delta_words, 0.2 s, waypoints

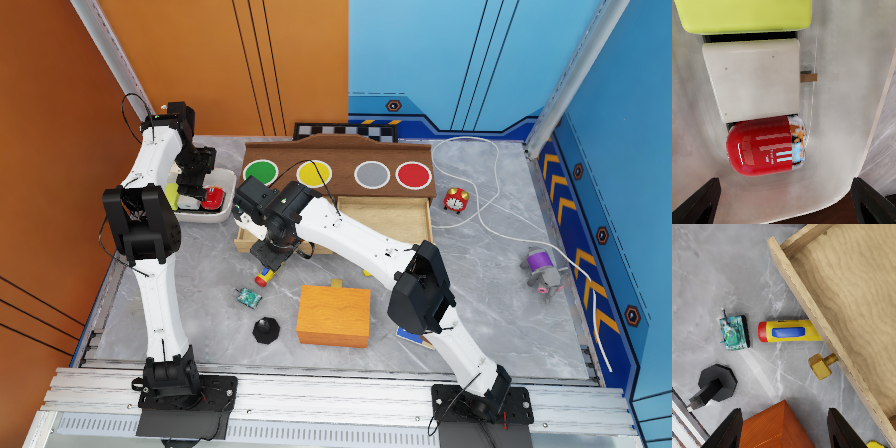R -145 757 405, -25 96 14, 58 3 82, 57. L -359 818 655, 2 98 18, 12 -18 98, 90. Camera 905, -1 84 54, 100 2 0

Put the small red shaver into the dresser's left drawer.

R down 4 near 1 tipaway 0 L right 1 down 11 near 12 tipnear 3 ccw 1 open 1
